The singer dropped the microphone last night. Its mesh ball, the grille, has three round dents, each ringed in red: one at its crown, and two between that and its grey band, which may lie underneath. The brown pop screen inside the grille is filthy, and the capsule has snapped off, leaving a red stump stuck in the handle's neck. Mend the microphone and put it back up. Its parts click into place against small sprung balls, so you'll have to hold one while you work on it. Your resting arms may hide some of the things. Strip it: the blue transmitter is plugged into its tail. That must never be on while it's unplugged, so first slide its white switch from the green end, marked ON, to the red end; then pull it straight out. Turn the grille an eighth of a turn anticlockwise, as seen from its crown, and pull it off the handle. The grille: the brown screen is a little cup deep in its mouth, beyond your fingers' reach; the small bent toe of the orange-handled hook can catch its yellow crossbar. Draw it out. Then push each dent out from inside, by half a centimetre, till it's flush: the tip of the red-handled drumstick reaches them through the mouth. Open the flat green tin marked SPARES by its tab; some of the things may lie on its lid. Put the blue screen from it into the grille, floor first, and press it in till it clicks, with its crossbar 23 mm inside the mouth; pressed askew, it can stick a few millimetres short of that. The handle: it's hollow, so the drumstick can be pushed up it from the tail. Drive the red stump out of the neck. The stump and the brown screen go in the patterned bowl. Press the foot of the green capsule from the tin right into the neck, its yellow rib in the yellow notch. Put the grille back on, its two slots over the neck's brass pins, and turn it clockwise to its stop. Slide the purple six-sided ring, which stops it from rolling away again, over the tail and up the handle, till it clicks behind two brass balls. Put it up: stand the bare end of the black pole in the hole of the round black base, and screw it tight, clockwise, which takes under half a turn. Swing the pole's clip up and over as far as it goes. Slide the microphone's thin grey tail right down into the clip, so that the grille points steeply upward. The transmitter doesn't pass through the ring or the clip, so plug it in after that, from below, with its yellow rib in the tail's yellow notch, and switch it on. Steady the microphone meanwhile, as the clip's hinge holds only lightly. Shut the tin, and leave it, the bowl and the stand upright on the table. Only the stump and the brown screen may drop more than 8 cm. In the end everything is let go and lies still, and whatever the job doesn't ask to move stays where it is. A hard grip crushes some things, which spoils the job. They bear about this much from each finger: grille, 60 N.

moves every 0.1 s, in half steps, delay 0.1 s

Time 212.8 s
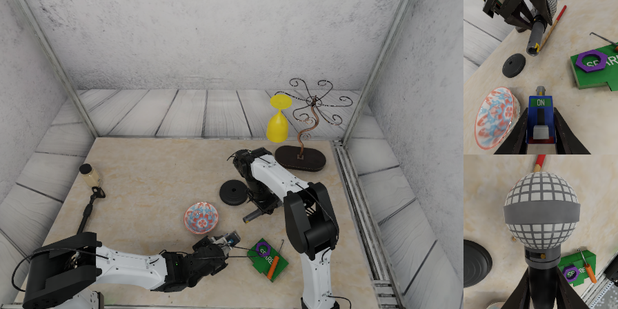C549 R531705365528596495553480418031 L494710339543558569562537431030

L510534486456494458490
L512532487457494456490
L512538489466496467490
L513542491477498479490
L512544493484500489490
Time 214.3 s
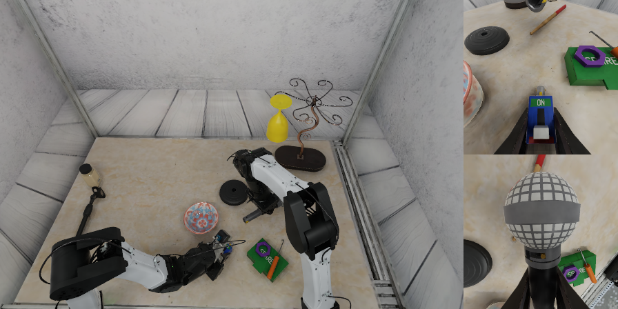C549 R531705365528596495553480418031 L495722336556560557570502429030

L496524499494500505524
L496524499494500505524
L496520499494500505516
L498512499
L500506500
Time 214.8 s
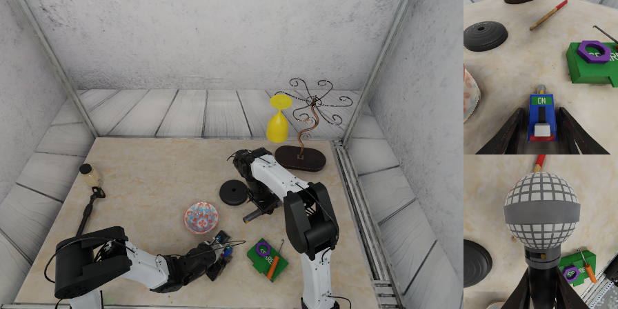C549 R531705365528596495553480418031 L495724336555562556570501429052

hold
hold
hold
hold
hold
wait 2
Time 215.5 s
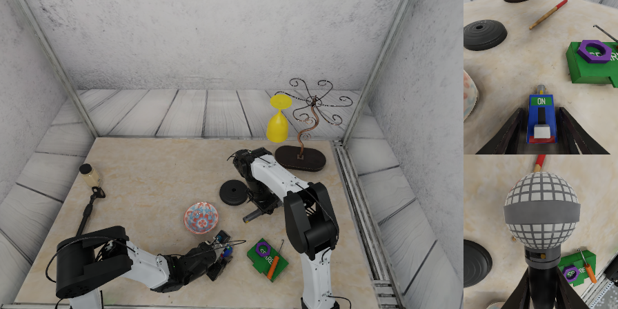C549 R531705365528596495553480418031 L495724336556562555570501429052

hold
R494496513506484500490 L495478494
R489492524513468500490 L495452490
R488488534518458497490 L491424487
R489486536523452494490 L495398488
R492494527517462492490 L500416494
R495500524515464492490 L492428485494502498507
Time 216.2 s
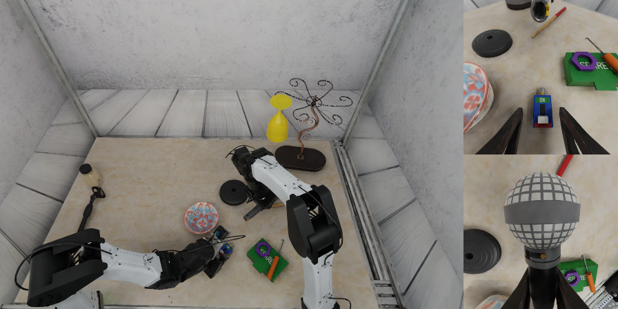C549 R530703369527596507567487427031 L494714336555562555571500429052

R495500526515466492490 L480436477487504500507
R495500524515466492490 L477428472484504499500
R492494527519464491490 L479410471478506491510
R491492531521462492490 L477408472471508492510
R491494531519464491490 L473422471469508493505
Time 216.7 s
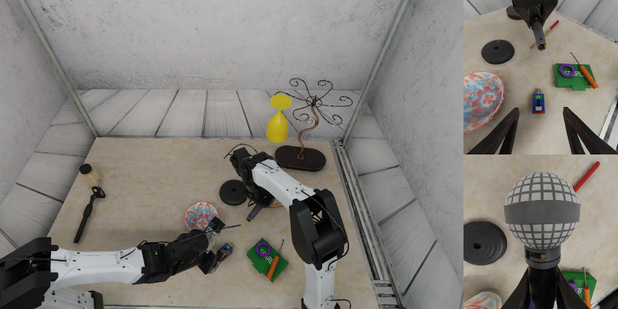C549 R529702372527594519580489441031 L492700333558565549569492428066

R488492534522462490490 L469426470462510493510
R485492537524460488490 L465428469459512492510
R486492533522464490490 L469438472464512494506
R483486537526462489490 L470434475461514491510
R482484541529458488490 L469432476455518489510
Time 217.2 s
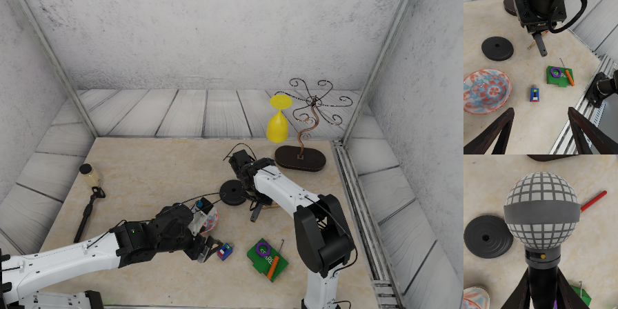C549 R527701375525591533591489460031 L487685332563570534567474431080

R480484538532454484490 L465428492452518486509
R476480539534452483490 L466430496451522483505
R476478541537454482490 L469448499448526485500
R475474543539454482490 L471464500446528486500
R473472542541454481490 L472470509446530484500
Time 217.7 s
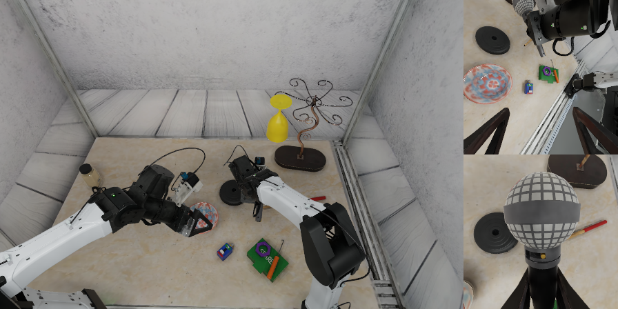C549 R525699377521583551598483488031 L478672340570571509562446443091

R469468541543456481490 L473470515447530480500
R466464536545456480490 L472472523449530477500
R465460535547458481490 L471476527449528475500
R464458529548460479490 L483480501464524479500
R463454527550462479490 L495478476480520484500
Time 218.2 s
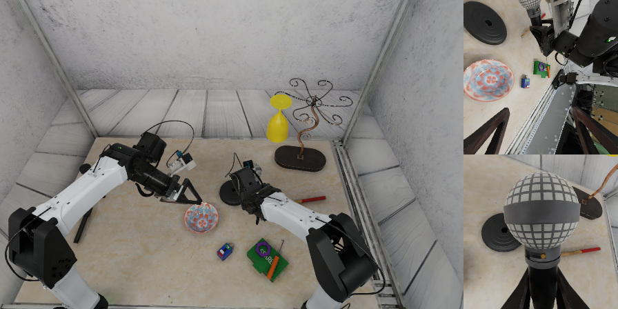C549 R523698379515572567595471510031 L472671353575564484553427457091

R463452520552464480490 L502474457491516487500
R463450514554466480490 L506470464497512489500
R460446503554470478490 L507474475501510490500
R456440493556472479490 L508476479501508490500
R457438483558474480490 L507478483502506492500
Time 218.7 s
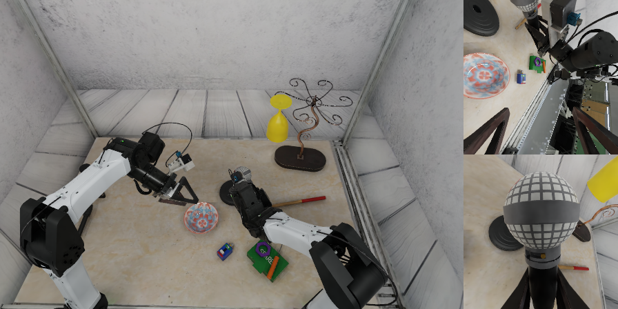C549 R518697376508556583583451525031 L471670351576560475548422460092

R462438474560478480490 L505484489502504494500
R464438458559482482490 L502486494
R465438448557486483490 L499490498
R475436457550492494490 L498494499
R484438464544498500490
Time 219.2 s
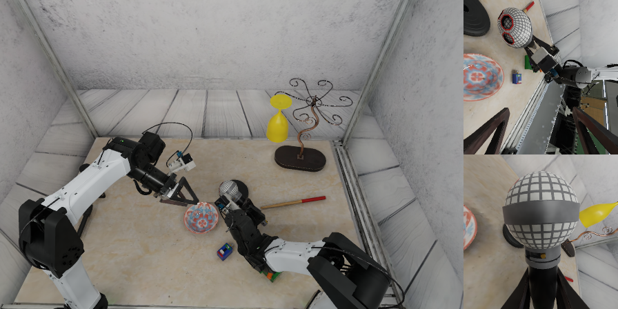C549 R511695365499535594565428527031 L472668349577558474545421458092

R491442468536504504490
R490452464532504505490
R493460467527504506490
R500466473524504509490
R502470480520504510490
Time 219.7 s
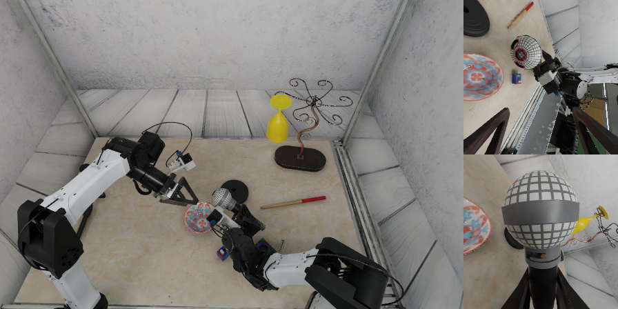C549 R507691358498521598558420518031 L472667349577558474544421458092

R499476481518504509490
R497478480516502511490
R497484480514502508490
R497488480512502508490
R498490485510502509490
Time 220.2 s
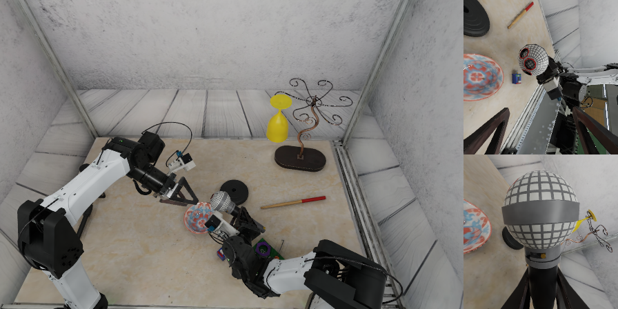C549 R507688354499514599556418512031 L472667349577558474544421458092

R501494490510502509490
R502496494507502510490
R501498496507500510490
R499496496505500510490
R499498496505500510490
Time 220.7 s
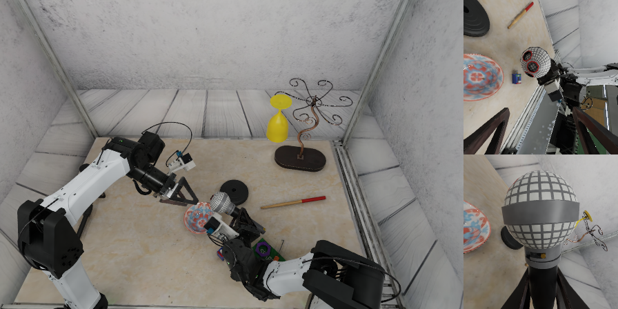C549 R507688353500512599556418510031 L472667349577558474544421458092

R499496498505500510490
R498492499505500510490
R498488499505500510490
R498488499504500509490
R498494499
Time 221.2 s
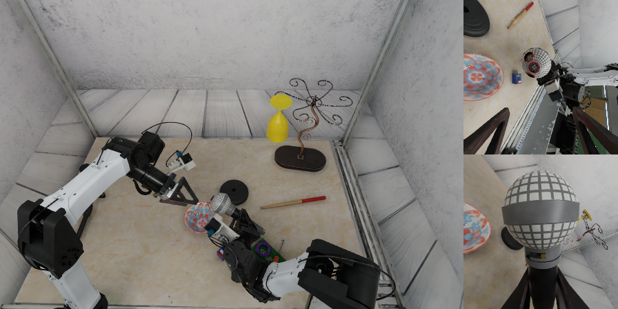C549 R507688353500510599558419509031 L472667349577558474544421458092

hold
hold
hold
hold
L527514508498500499500
L554526516495502496500
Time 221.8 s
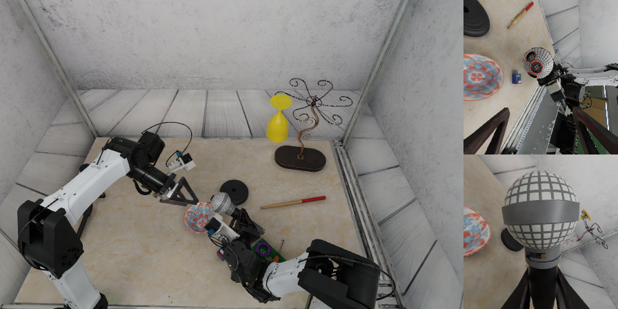C549 R507687353500510600560420508031 L472667349577558474545421458092

L555530518495502496500
L561536526493502494500
L558532530492500491500
L552522528495500490500
L551518519494500492500
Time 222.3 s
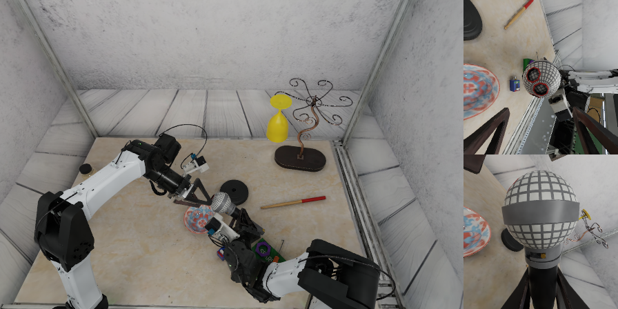C549 R507687353500510600560420508031 L482674352577557470544420460092

L547514512496500493500
L543512509496500493500
L535510508498500493500
L529512507497500495500
L526512505497500495500
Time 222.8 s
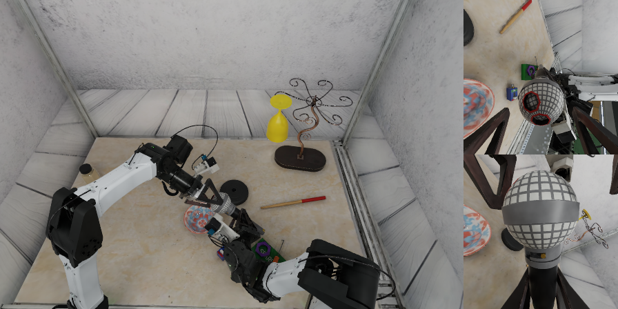C549 R507687353500510599560420508031 L489676353578555470542419460092

L524512503
L524514503
L522516502
L520518502
L516518503
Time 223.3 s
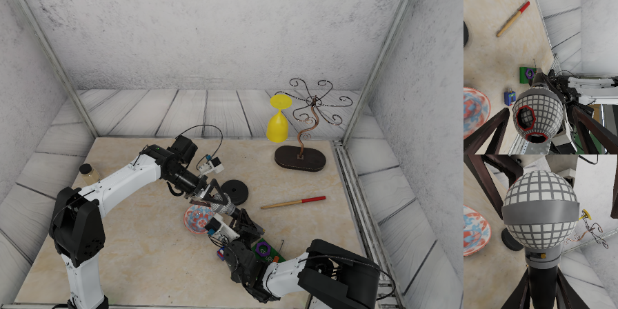C549 R507688353500510599560420508031 L493677353578554470541418460092

L510516501
L506516500
L504514499
L504516499
L504516499
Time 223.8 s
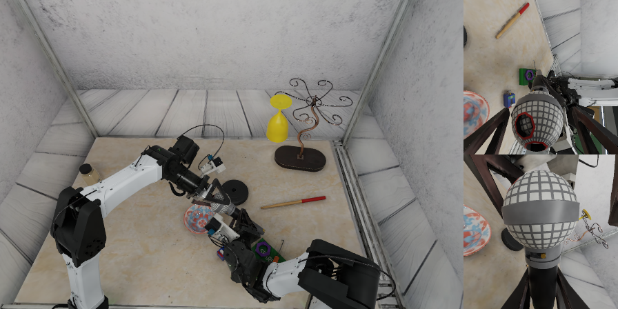C549 R507687353500510599560420508031 L494677354579554471541418460092

L503514497
L501512496
L501506496
hold
hold
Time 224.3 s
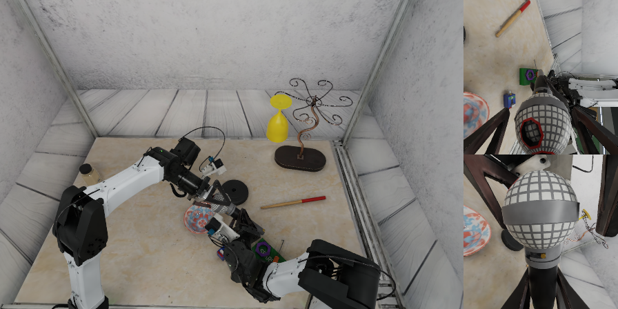C549 R507687353500510599560420508031 L494679354579553470541417461092

hold
hold
L498500499500500500493
L498500499500500500493
L500500500500500500486
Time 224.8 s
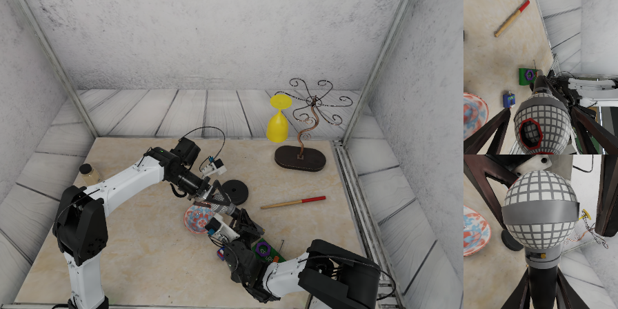C549 R507687353500510599560420508031 L494679354579553469541417461087

L500500500500500500486
L500498500500500500486
L500498500500500500486
L500500500500500500486
L499500502502498501486
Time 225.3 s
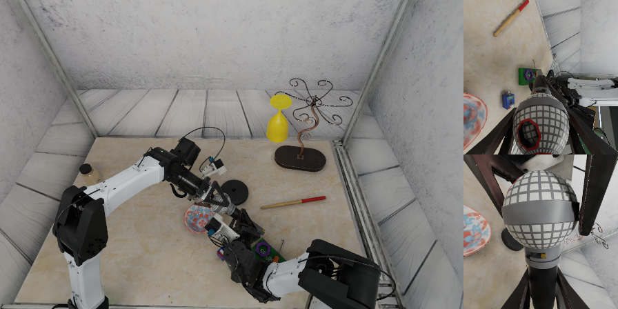C549 R507688353500510599559420508031 L495679353579553469540417462064

L499500502502498501493
L499500502502498501493
L499498502494494505493
R500496500 L498498501488490507490
L499498502481486509490
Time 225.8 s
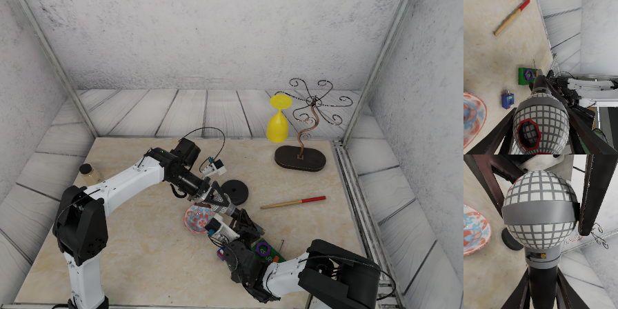C549 R507688353500511599559420509031 L495679353579552469541416464064

L499498502478484510490
L498498501476482512490
L498498501474482511490
L498498501474482511490
L499498502473482513490
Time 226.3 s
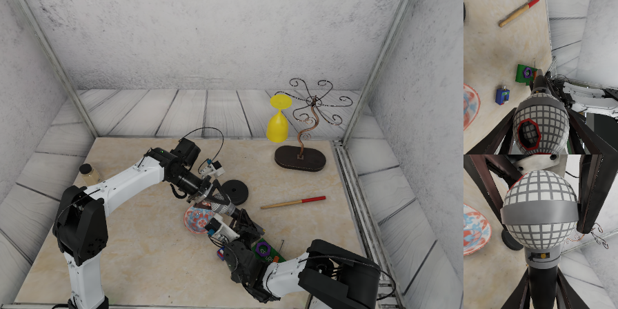C549 R507688353500511599559420509031 L495679353579552469548415480064

L500498500473482513490
L499500502473480513490
L498500501473480513490
L498500501473480513490
L498500501473480513490
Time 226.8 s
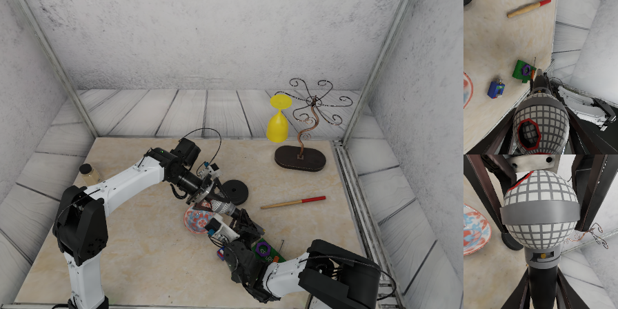C549 R507688353500511599559420509031 L495679353579552468554416499064

L498500501473480513490
L498500501473480513490
L498500501473480513490
L498500501473480513490
L497500503475480514490
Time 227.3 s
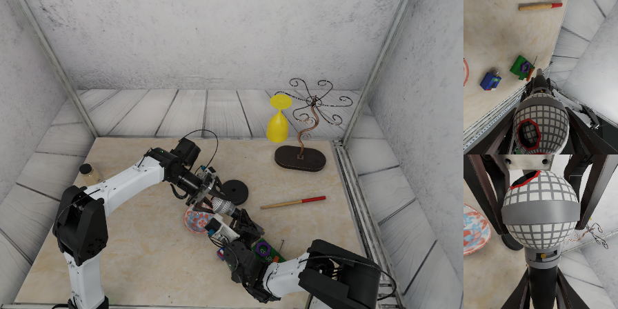C549 R507688353500510599559420509031 L495679353580552468559421519064

L496502501475480514490
L495502503475480514490
L496502501482486511490
L496500501489490509490
L488496507498494506490
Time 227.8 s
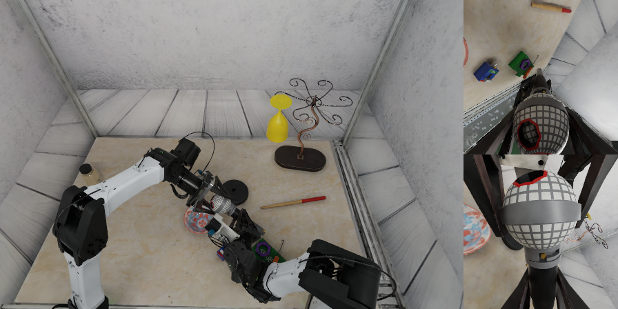C549 R507688353500510599559420509031 L495679353580551468560428535064

L478492510
L469484514503498503490
L459478517
L450470523505498504490
R508504502 L445470525507498504490
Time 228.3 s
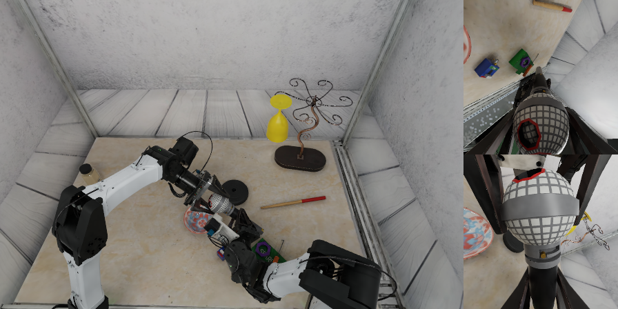C549 R506686353497509600561421509031 L493677353580550467560429537064

R508508502498504493490 L454482522507498506490
R506514502496502491490 L475490507503502505490
R504514501496502491490 L490498497
R504514501496500491490 L495500496
R502514501496500491490 L496498499
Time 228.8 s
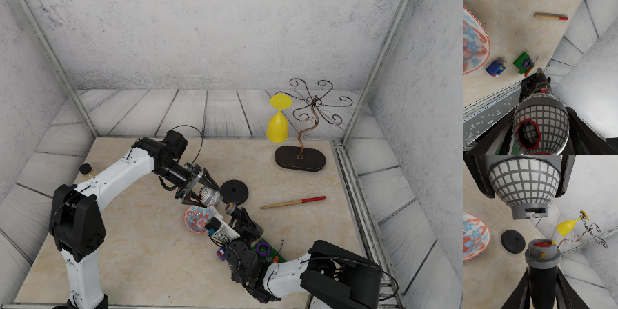C549 R506685353499508600562422507031 L487674357580552470560429537064

R500514500496500493490 L498494501
R500512500498498493490 L498496501
R500510500
R499506502
R498504499
